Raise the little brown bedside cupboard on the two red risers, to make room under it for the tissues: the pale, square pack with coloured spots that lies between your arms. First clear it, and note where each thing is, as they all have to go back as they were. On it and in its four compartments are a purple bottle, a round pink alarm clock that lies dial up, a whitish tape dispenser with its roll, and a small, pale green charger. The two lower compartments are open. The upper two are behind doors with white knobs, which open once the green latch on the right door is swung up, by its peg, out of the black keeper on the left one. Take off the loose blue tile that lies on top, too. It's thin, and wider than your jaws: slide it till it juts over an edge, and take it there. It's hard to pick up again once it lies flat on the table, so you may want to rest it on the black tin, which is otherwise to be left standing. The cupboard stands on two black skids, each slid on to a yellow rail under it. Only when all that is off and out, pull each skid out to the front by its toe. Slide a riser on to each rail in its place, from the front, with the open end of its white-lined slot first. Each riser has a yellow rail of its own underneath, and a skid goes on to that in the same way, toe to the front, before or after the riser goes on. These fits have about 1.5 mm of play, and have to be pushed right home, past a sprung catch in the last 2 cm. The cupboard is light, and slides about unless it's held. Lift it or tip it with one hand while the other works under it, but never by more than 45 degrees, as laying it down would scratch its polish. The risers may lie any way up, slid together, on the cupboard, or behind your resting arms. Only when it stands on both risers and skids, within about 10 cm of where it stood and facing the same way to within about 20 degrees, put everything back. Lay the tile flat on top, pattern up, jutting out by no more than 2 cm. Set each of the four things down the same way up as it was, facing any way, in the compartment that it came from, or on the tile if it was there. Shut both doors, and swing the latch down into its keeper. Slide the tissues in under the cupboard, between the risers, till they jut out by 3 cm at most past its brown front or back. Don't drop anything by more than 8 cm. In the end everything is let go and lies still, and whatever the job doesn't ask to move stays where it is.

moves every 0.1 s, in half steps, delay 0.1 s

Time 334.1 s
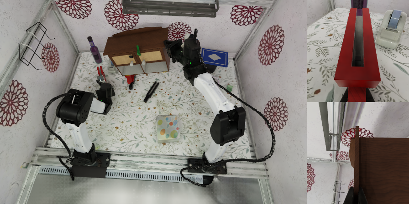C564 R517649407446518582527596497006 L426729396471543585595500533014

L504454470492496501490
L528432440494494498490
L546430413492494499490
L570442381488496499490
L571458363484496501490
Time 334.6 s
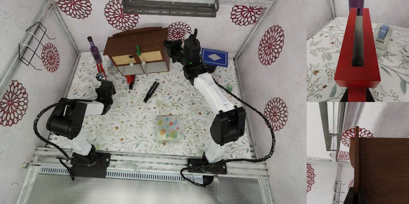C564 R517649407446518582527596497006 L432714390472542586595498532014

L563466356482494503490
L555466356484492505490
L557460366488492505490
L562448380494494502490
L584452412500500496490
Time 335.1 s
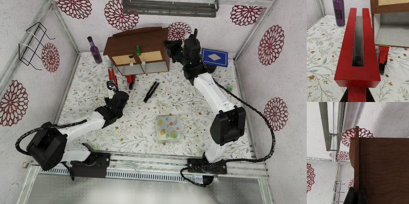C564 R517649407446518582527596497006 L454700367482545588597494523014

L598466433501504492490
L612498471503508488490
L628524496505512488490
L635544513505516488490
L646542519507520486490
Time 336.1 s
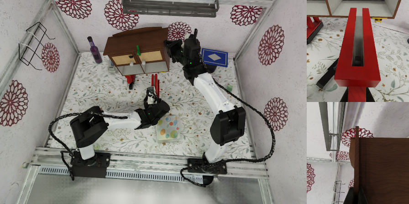C564 R517649407446518582527596497006 L507707364512542590597476499014

L559526514502508498490
L523512509
L507506508
L500504500
L498506500
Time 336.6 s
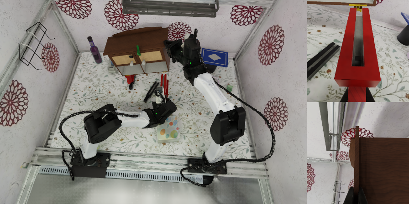C564 R517649407446518582527596497006 L520711367519540589596472492014

L496508498498498506490
L496510498498498506490
L496510498498498506490
L494510498498498506490
L494512498498498506490
L494510498498498506490
L496508498498498506490
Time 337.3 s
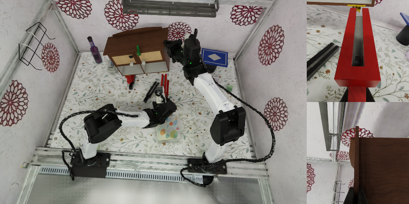C564 R517649407446518582527596497006 L520711367520540589596472492014

L496504498
hold
hold
hold
hold
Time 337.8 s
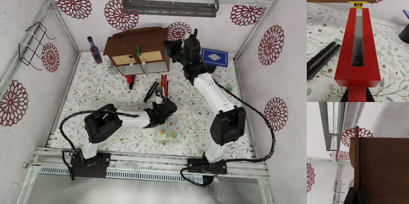C564 R517649407446518582527596497006 L520712367518541589596474492014

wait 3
L500498504
L501500508
L503500512500498500490
L505500516
L505502520500496498490
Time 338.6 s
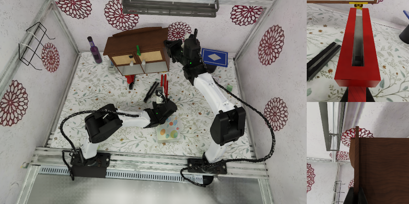C564 R517649407446518582527596497006 L520712367518541589596475493014

L501504520
L497504520
L495504516
L497502512
L499502510
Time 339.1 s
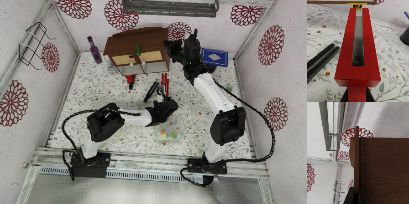C564 R517649407446518582527596497006 L521713370517541590596474494014

L499500508
L499500508
L496500506
L496502506
L498502506
L500502504
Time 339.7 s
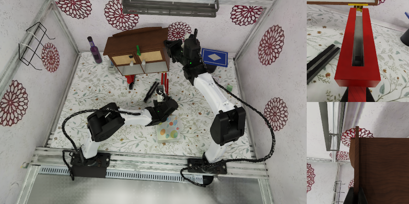C564 R517649407446518582527596497006 L521713370516541590596474495014

hold
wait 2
L502498502500500500490
L502494506
L503494512500498498490
L503496514
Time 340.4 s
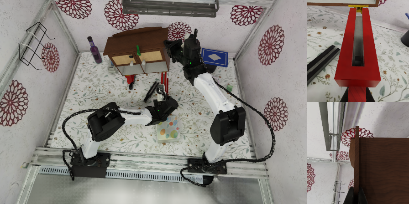C564 R517649407446518582527596497006 L521712371516541590596474495014

L503500516502496498490
L503498516
L503498516
L503498516
L503496514502496496490
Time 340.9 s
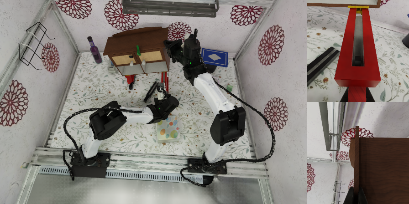C564 R517649407446518582527596497006 L522713374514541590596474497014

L503496512
L502496506
L500498504
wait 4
L500496504500500500507
L499496508
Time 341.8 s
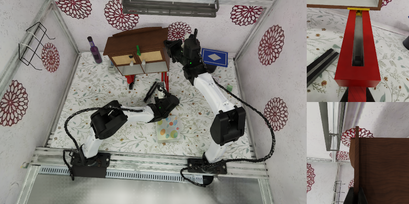C564 R517649407446518582527596497006 L522713376514540590596473497014

L501498518498506502500
L502500524496510502500
L500498532494512504500
L498498536494512504500
L498498530496510504500
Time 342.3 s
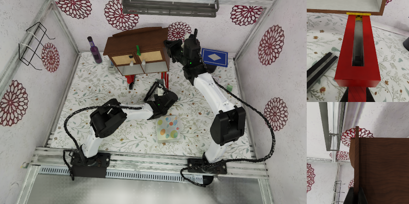C564 R517649407446518582527596497006 L522712380516542589596473496014

L496498524498506504500
L497498512
L499498508
L498500504
hold
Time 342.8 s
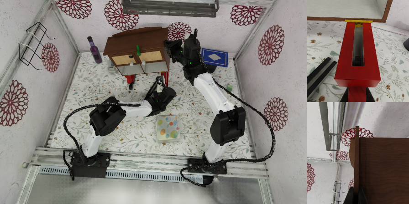C564 R517649407446518582527596497006 L521712384518543588596473494014

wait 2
L498498506
L501498510
L501498522
L502498532
L503498540
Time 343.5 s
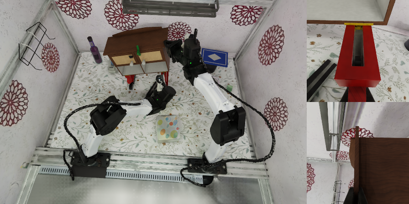C564 R517649407446518582527596497006 L521712386518543588596474493014

L503498542
L503498542
L503498540
L502498526
L501500520
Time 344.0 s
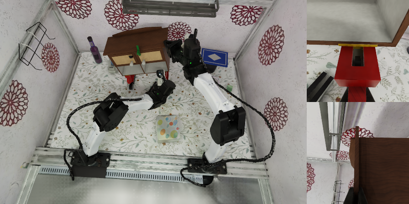C564 R517649406446518582527596497006 L522712395518543588596474494014

L501500516
L501498520
L501498520
L501498516
L501498516
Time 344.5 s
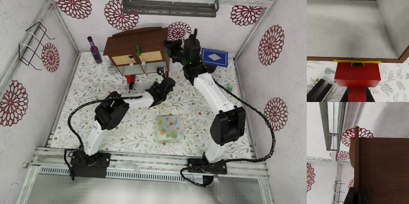C564 R517649406446518582527596497006 L522712398518543588596474494014

L501498516
L501498514
L501498512
L501500512
L499500512
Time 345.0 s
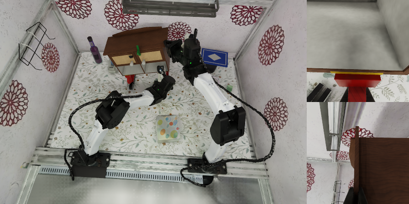C564 R517649407446518582527596497006 L522712400518543588596474493014

L499500510
L497500508
L497500508
L497500508
L497500508
L497500508
L496502506
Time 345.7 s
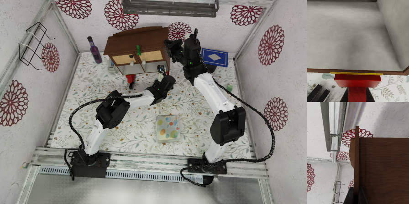C564 R518649407447517583527596498006 L523712401518543588596474493014

R498504498 L496500506
R498502498 L494500504
L494502504
R498502498 L494502504
R498502498 L494500504
R498502498 L494502504500498500530
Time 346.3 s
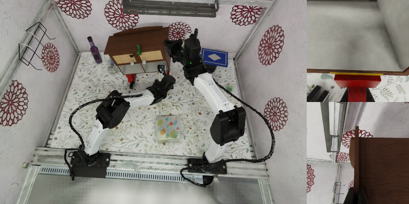C564 R518649407447517583527596497006 L523712401519544588596474492014

R498502498 L494500504500498500530
L500504498500500500518
L513510481
L515510481
L511512483
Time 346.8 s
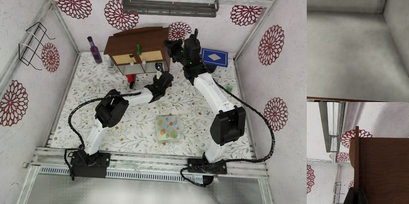C564 R518649407447518583527596496006 L521710405517542589596473494043

L504506476
L502500468
L488486445498504502500
L479458427
L467450400500516502500
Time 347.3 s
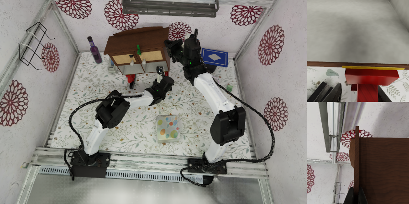C564 R518650407447518583527596496006 L520715399517546587597477493043

L460454384500528506500
L442492384497544516500
L437524392494558524500
L420550409488566531500
L407562426486570533500
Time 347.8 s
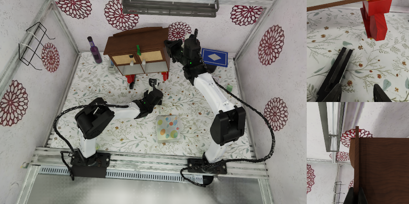C564 R518650407447518583527596496006 L507718376528554580596489474043

L407546456490552525500
L420530471491536517500
L467504482498526506500
L495488488502520498500
L510478493504514494500
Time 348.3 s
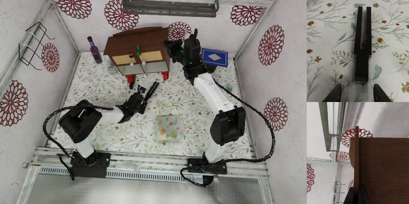C564 R518649407446518583527596497006 L489730368533567567589502454043

L508478495502510494500
L504478496502506494500
L504478498502504494500
L500484498502502494500
L498494498
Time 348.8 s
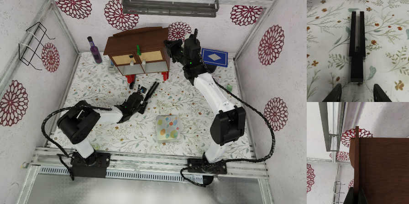C564 R518649407446518583527596497006 L490727368537565566587501450043

L498502498
hold
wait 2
L507504510
L511508519502500498500
L520522533
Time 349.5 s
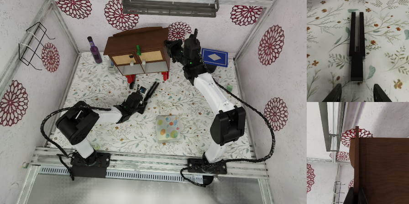C564 R518649407446518583527596497006 L490727368538565566587500450043

L527538546
L527540544500498500500
L523532539
L516514525
L511506519
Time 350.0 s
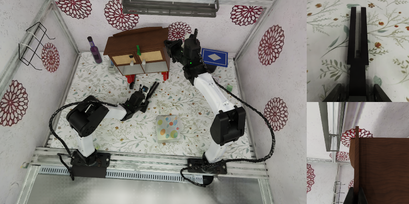C564 R518649407446518583527596497006 L492734373538566565587500451043

L509502513
L509504511
L507506512500500502465
L507506512500500502465
L505506508500500502481
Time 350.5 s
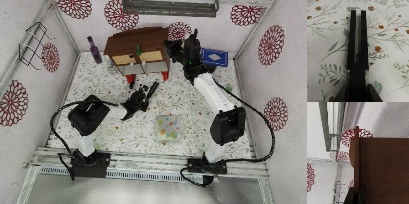C564 R518649407446518583527596497006 L493734374538565566587499451027

L500506502500500502490
L498506500498500502490
L498506500498500502490
L496500496
L493492492496500504490
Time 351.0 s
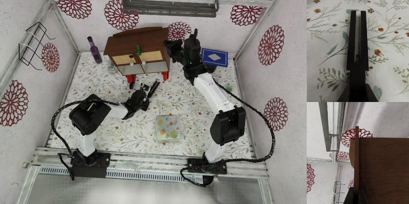C564 R518649407446518583527596497006 L494734375538564567587499451020

L496478494
L496462496498500502490
L496464496
L498468496
L500470500
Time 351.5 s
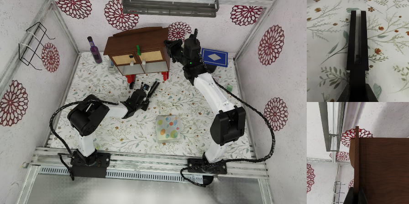C564 R518649407446518583527596497006 L494733375537566565587500450020

L502472502
L502472502
L500472502
L502472502504500496490
L504476504506500496490
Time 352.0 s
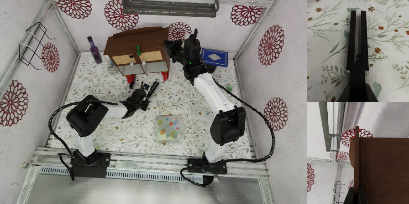C564 R518649407446518583527596497006 L493732374537567565587501450019

L504486504
L502496502
L502498502
L502498502
L502498502
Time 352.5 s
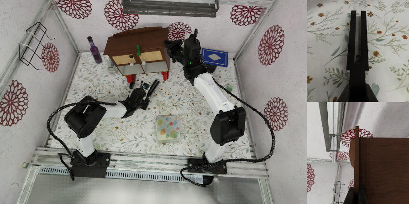C564 R518649407446518583527596497006 L494729375537566566587500450019

hold
hold
hold
L500504498
L498506498
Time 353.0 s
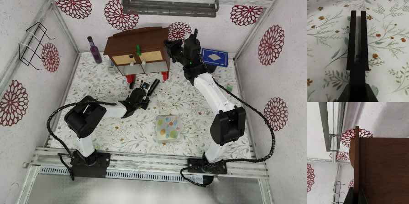C564 R518649407446518583527596497006 L494728375538564567587500450019

L498506498
L498506496
L498506498
L498506498
L498506498
L498506498
L498506498
L491502483492488501490
L482498469488478501490
L481470431484466497490
L483438401484456493490
L496408382487454487490
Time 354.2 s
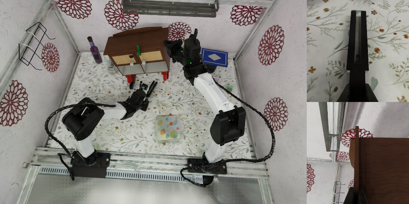C564 R518649407446518583527596497006 L493727370533567566591497458020

L496398382491450485490
L514418411491452483490
L538428443495456480490
L564470492495462484490
L578512523493468490490
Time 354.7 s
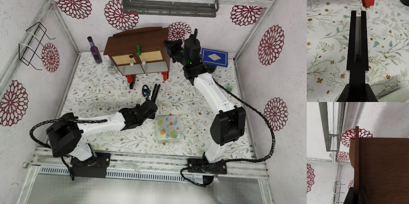C564 R518649407446518583527596497006 L503707350531564570595481475020

L581556549492474501490
L580572557492478505490
L556548554498482502490
L533524550502482500490
L504502538504482500490
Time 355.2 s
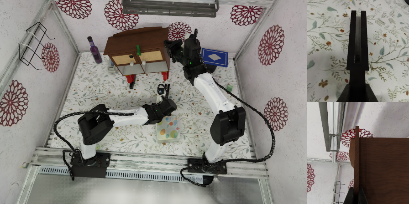C564 R518649407446518583527596497006 L520718358525568569597479485019

L494492532504484500490
L489494521504488502490
L489500515502490504490
L491500511502492504490
L491500511502492504490
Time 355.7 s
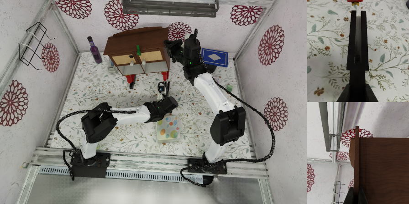C564 R518649407446518583527596497006 L521717361524567570597477489019

L491500511502492504490
L491500511502492504490
L493500509502492504490
L494502504500494504490
L494504502
L496504498
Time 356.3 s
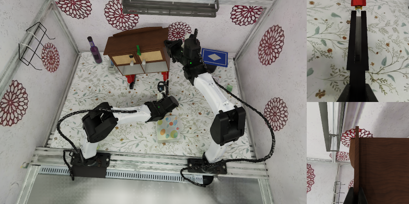C564 R518649407446518583527596497006 L520717362521567572597478492019

hold
hold
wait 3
L502498502
L504496504
L507496508500498498490
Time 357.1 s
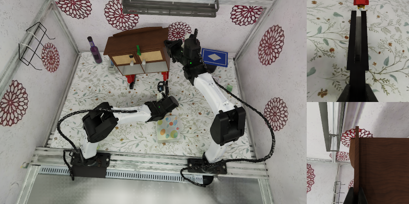C564 R518649407446518583527596497006 L520717362520567572597479493019

L507496510
L505498510
L503500508
L500500506
hold
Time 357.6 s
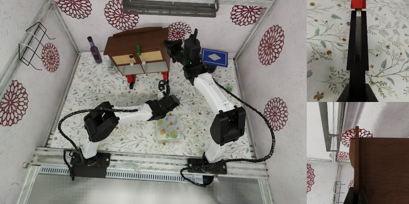C564 R518649407446518583527596497006 L521717364520567572597478493019

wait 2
L500498504
L500494504
L503494510500498498490
L503498512
L503500514500498498490
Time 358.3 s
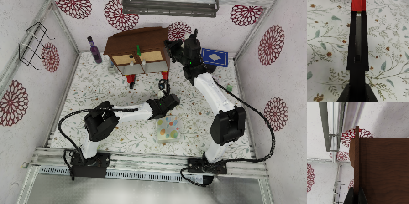C564 R518649407446518583527596497006 L521716365519567572597478494019

L505500514
L505500514502498498490
L507500514
L507500512
L507500512502498498490
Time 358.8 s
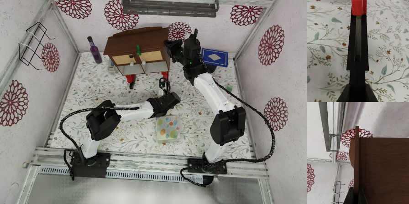C564 R518649407446518583527596497006 L522716368518566572597478496019

L505500508
L502500504
hold
hold
L500500506500500498507
L501500512
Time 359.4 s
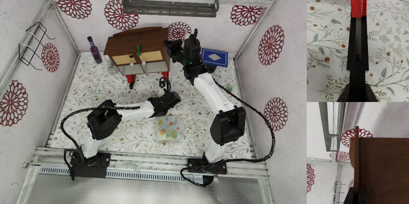C564 R518649407447518583527596497006 L522717369518566573597478496020

L504500524500504498500
L508498534502506498500
L509500542502508498500
L509500546502508498500
L507500548502508498500
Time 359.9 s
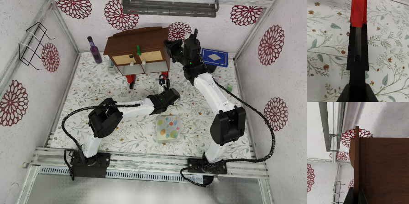C564 R518649407446518583527596497006 L522717374518566573597477496020

L507498548502508498500
L505498552502506498500
L503498552
L503498552502506498500
L503496550502506498500
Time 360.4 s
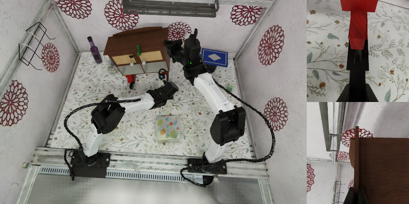C564 R518649407446518582527596497006 L523717382519565573597477495020

L502496536
L504496528
L504496524
L504496528
L504494528
